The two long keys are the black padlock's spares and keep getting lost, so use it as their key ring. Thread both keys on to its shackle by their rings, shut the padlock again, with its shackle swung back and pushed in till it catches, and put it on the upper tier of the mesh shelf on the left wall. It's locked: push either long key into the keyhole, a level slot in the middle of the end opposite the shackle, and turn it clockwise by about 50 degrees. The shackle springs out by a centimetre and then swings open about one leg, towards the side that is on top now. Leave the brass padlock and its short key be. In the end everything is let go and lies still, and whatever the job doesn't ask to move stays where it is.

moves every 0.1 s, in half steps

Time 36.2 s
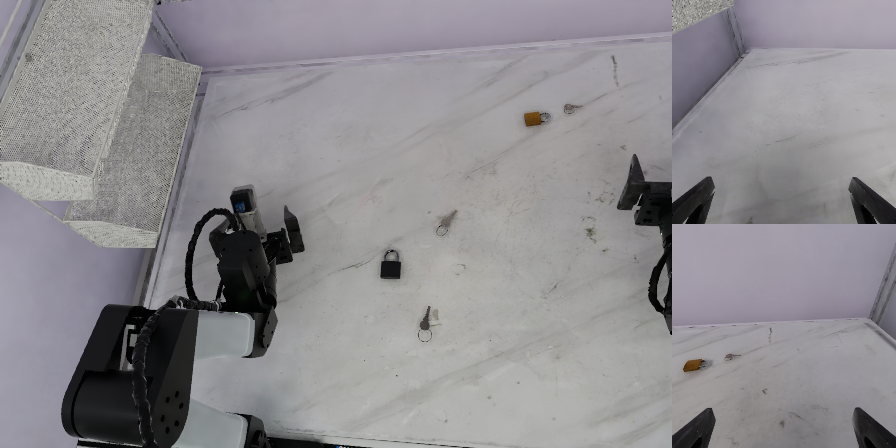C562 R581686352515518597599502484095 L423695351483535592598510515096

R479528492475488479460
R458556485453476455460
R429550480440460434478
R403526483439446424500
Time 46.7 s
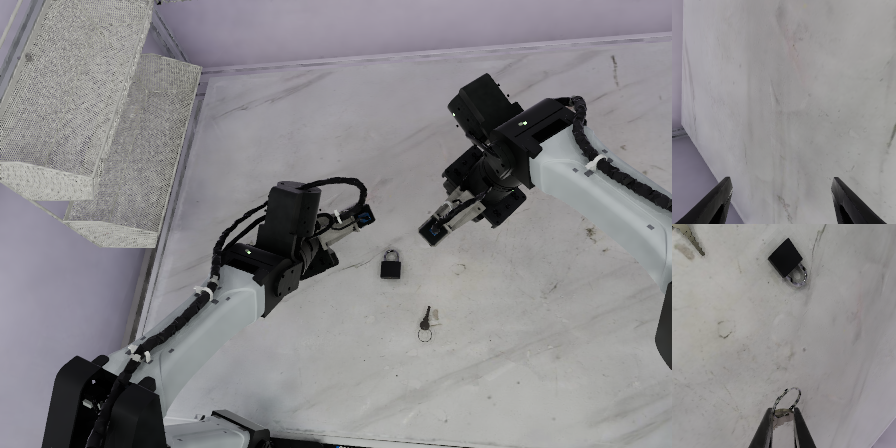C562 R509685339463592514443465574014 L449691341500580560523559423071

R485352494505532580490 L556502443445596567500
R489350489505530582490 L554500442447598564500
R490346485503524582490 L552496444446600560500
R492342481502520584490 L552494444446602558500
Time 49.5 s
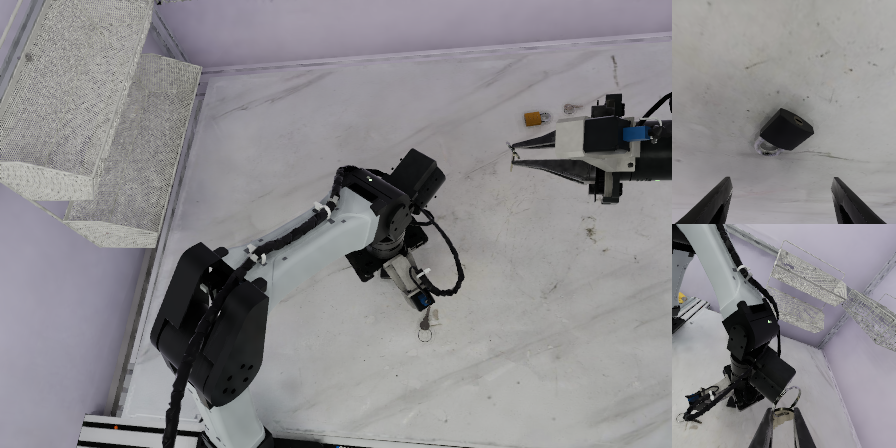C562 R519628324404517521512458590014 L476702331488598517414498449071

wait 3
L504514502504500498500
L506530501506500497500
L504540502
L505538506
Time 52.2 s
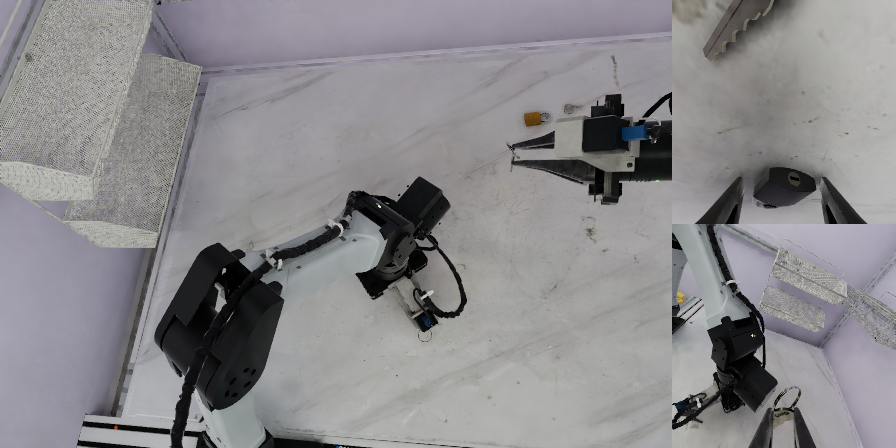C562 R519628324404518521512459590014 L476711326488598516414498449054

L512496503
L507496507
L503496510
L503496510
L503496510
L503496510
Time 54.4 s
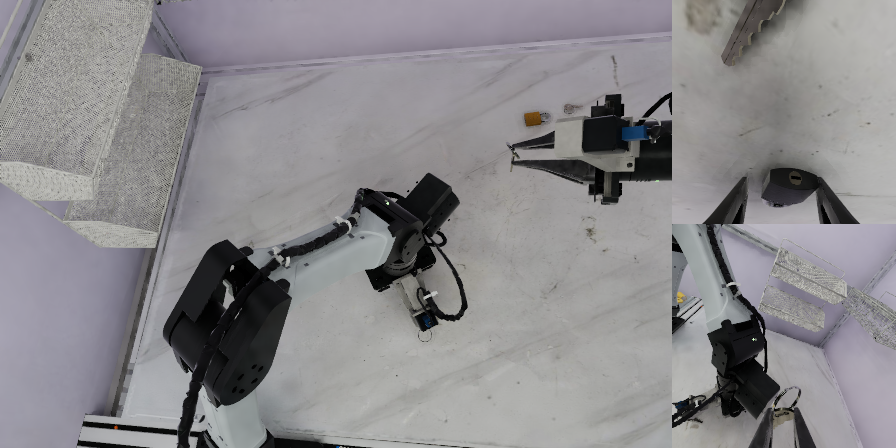C562 R519628324404518521512459590014 L480710328490598518408498461048

L515500510
L508500503
L504500500
L504500500
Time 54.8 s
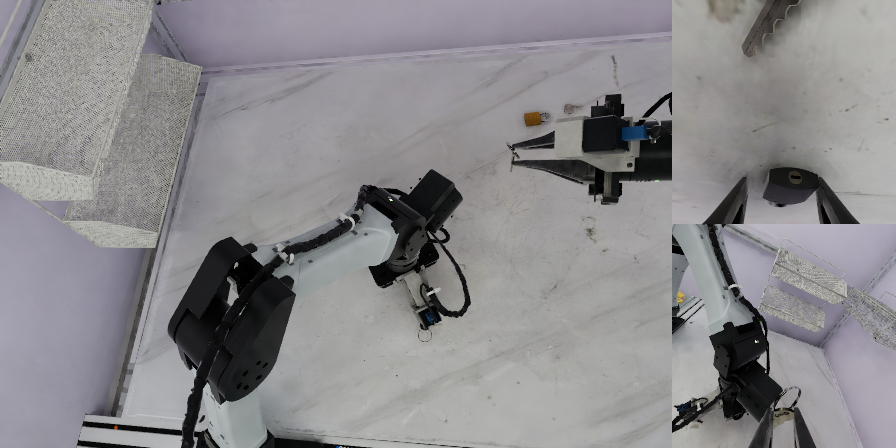C562 R519628324404518521512459590014 L481710329490598519408498461048

L504500500
hold
hold
L506502503
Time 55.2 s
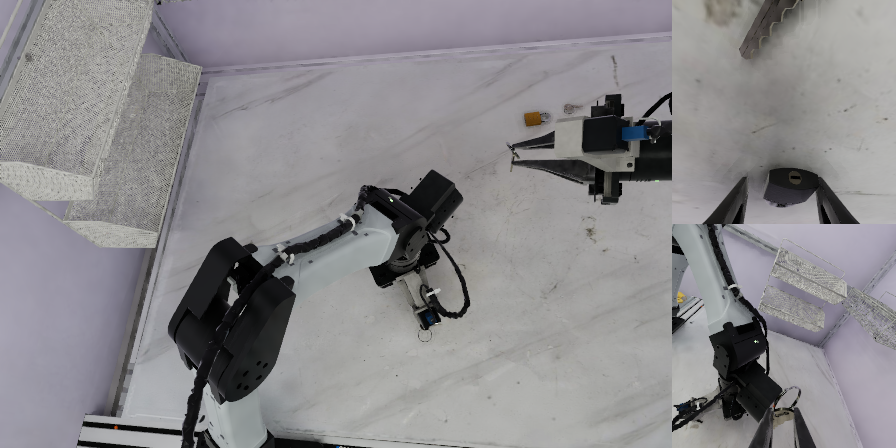C562 R519628324404518521512459590014 L481710329490598519407498462048

L511504509
L511504509
L513502511
L513502511
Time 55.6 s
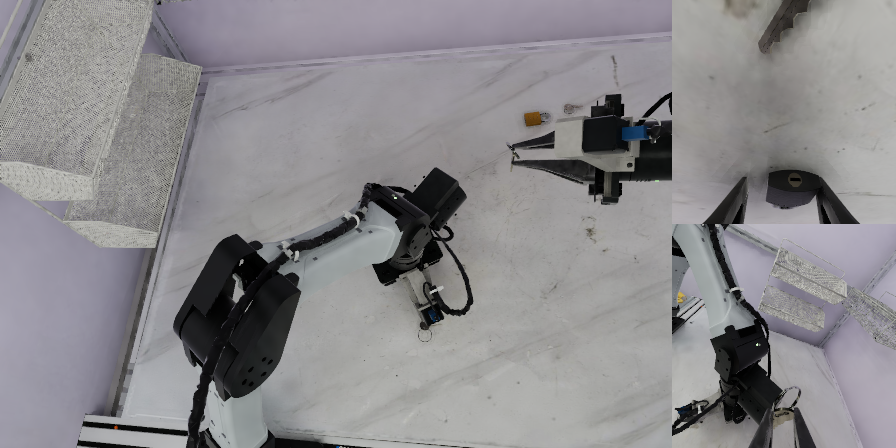C562 R519628324404518521512459590014 L483711330490598519407498463048

L514502513
L509502507
L502502502498500500491
L500502498498500500491
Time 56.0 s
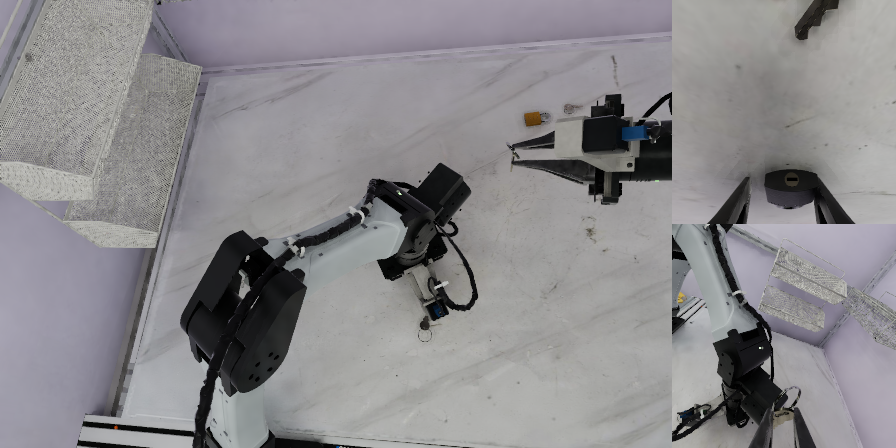C562 R519628324404518521512459590014 L485711332491598520407499463042

L498502498498500500460
L500502498498500500460
L498502498498500500469
L498502498498500500469
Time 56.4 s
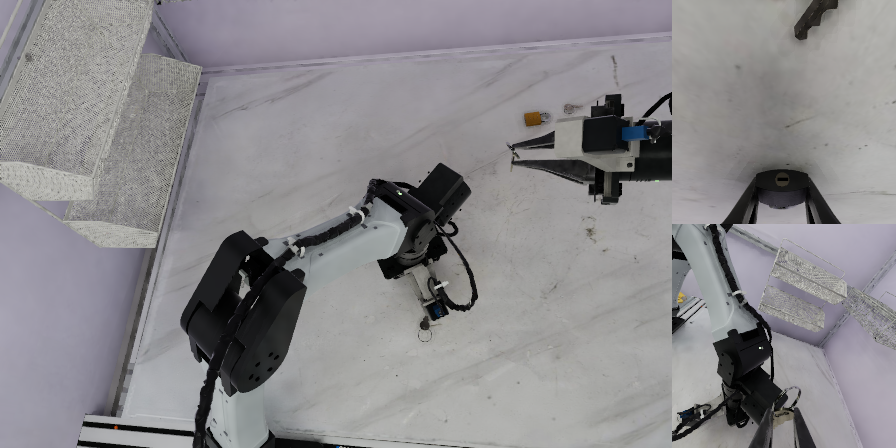C562 R519628324404518521512459590014 L485711332491598520407499463032

L498502498498500500469
hold
hold
hold
hold
hold
hold
L500502496
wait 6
L491484489494498505490
L484466482491498507490
L492436485494496503490
L508408497500494496490
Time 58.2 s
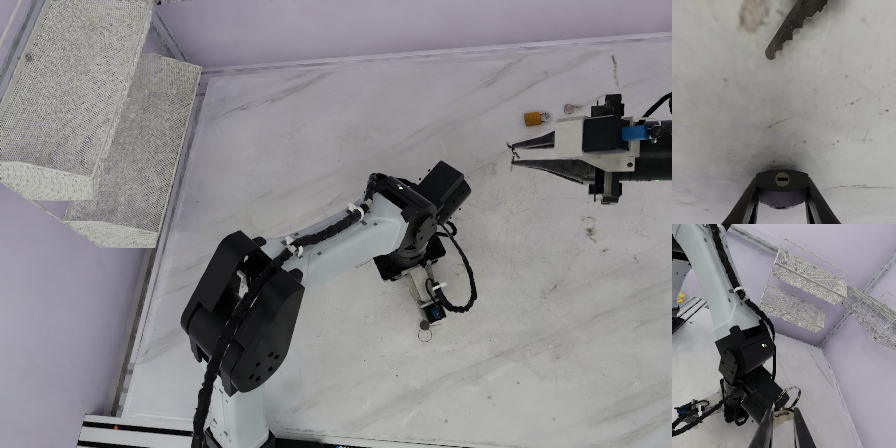C562 R519628324404518521512458590014 L484708329489598513407494463032

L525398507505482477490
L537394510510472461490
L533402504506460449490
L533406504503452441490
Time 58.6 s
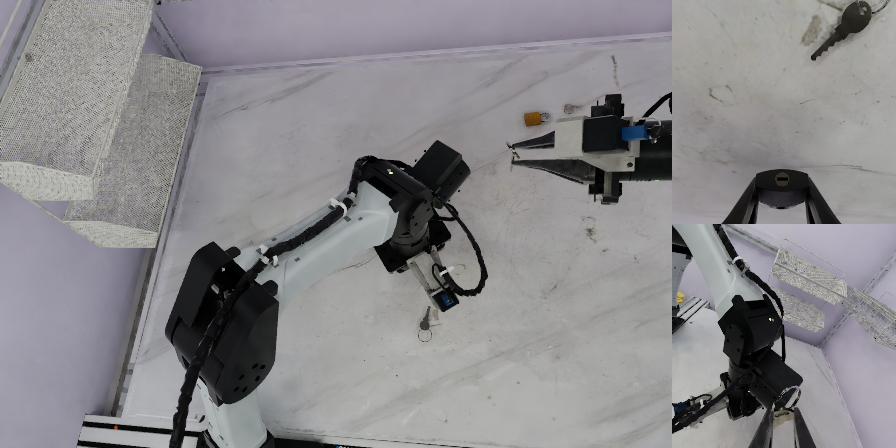C562 R519628324404518521512458590014 L488697329503599511412508453032

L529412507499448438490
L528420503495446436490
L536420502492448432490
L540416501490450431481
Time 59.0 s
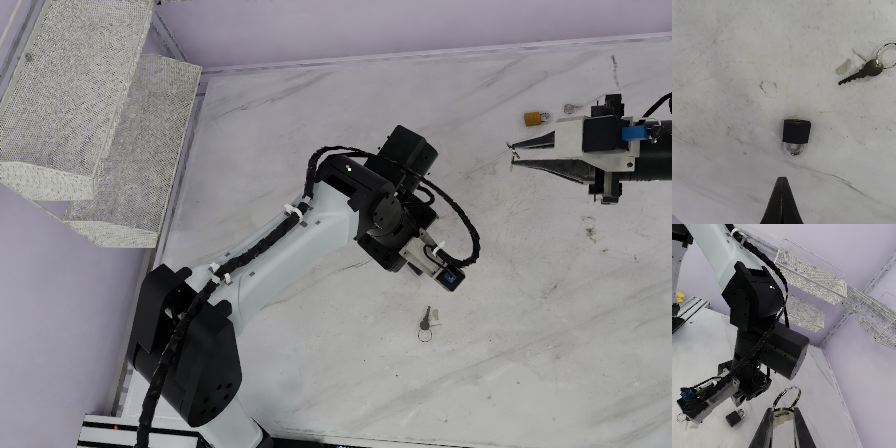C562 R519628324404518521512458590014 L490688327526596509431525432000

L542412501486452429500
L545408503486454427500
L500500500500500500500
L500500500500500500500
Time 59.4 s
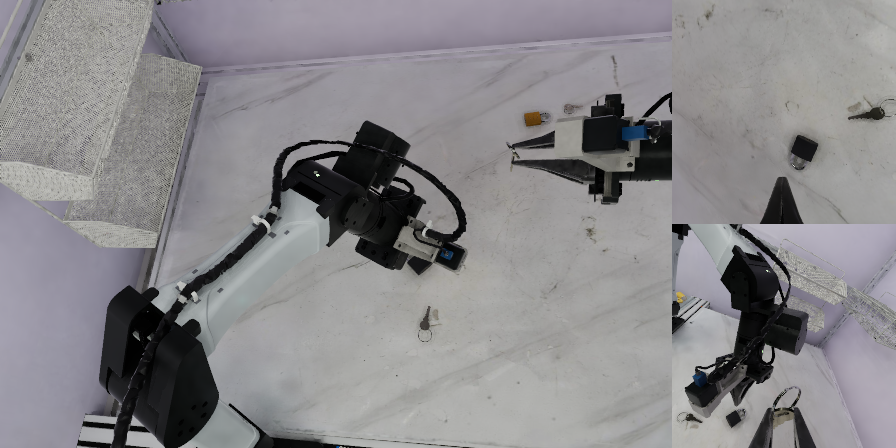C562 R519628324404518521512458590014 L493684326543590506448530420000

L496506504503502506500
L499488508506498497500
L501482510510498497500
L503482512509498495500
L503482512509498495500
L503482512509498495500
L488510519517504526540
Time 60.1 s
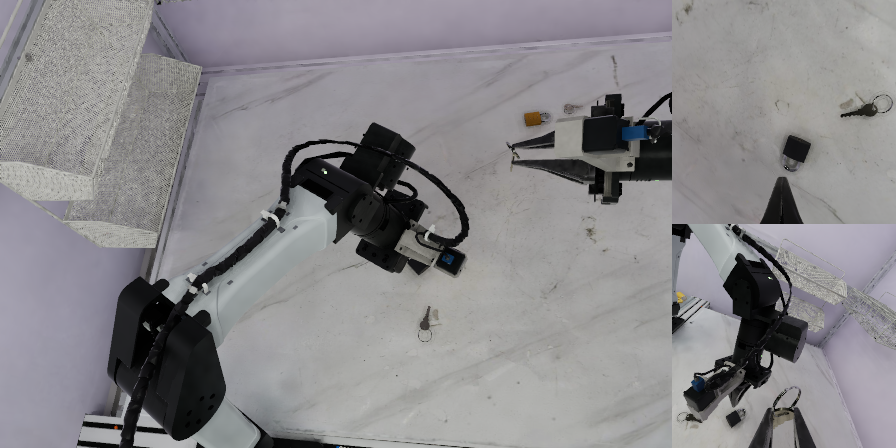C562 R519628324404518521512458590014 L492686325540592504446527420007

L473536527525512558540
L472556533529518577540
L474572535528524585531
L481580526521524580523
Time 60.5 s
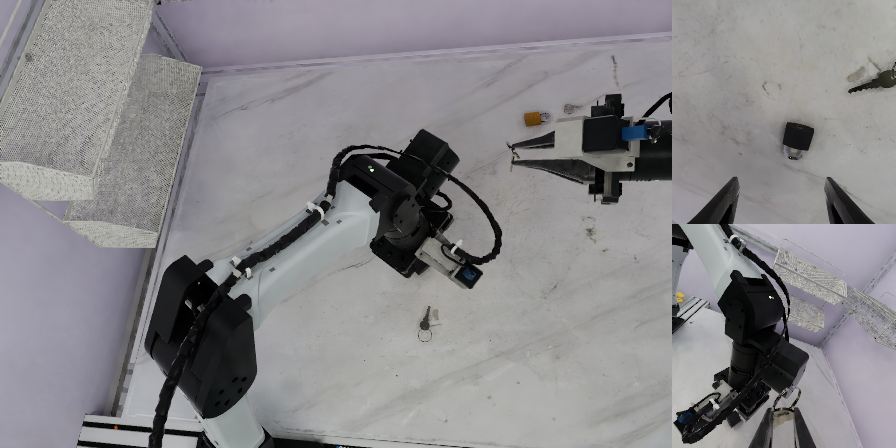C562 R519628324404518521512458590014 L492693328511599512431516429064

L493574523520526570509
L494546519516518549500
L488520515512510531500
L481500514508502517500
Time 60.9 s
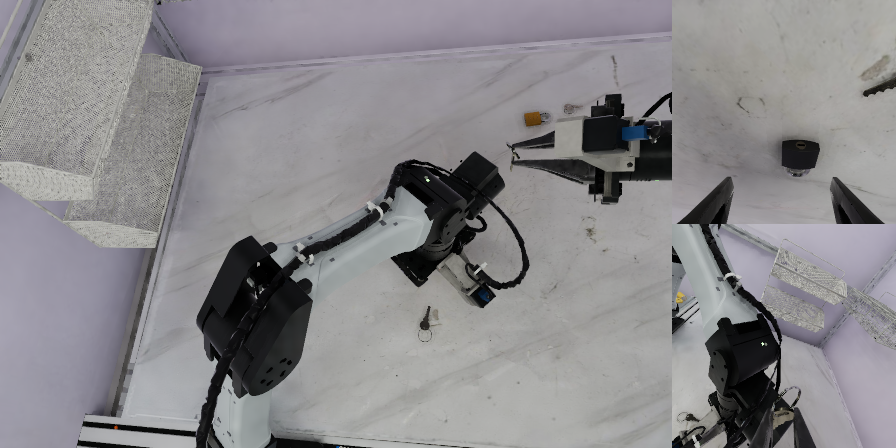C562 R519628324404518521512458590014 L494701329493598517422505437069

L483494514507500511500
L487498510505500509500
L487498508503500510500
L491500505501500508500
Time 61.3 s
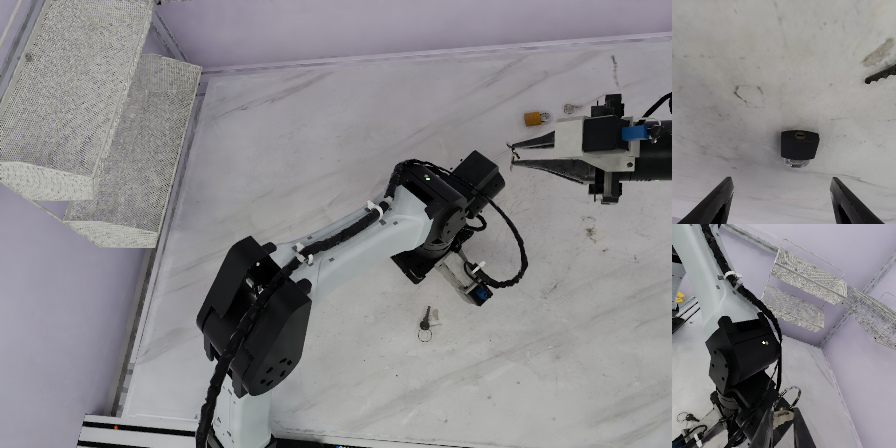C562 R519628324404518521512458590014 L493700330490598519422504437069

L494502505
L494506501
L496508498
L498504498
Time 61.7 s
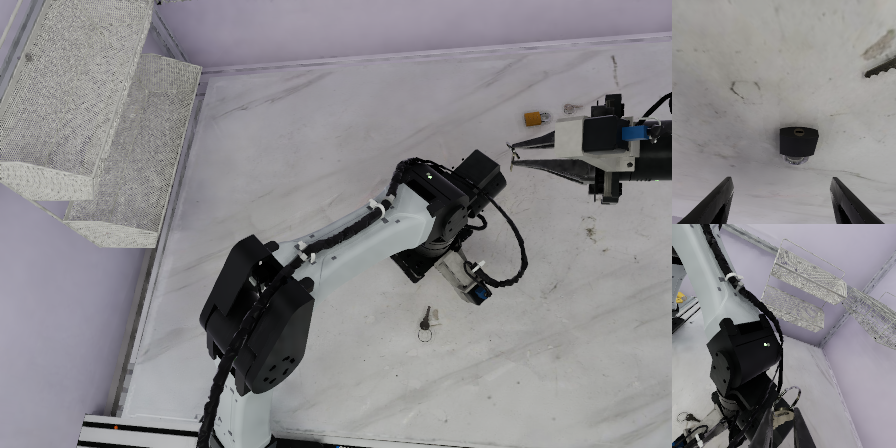C562 R519628324404518521512458590014 L492701331488597519422503438069

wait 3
L498516498498500498500
L495528494496502498500
L493534495
L493538493496502498478
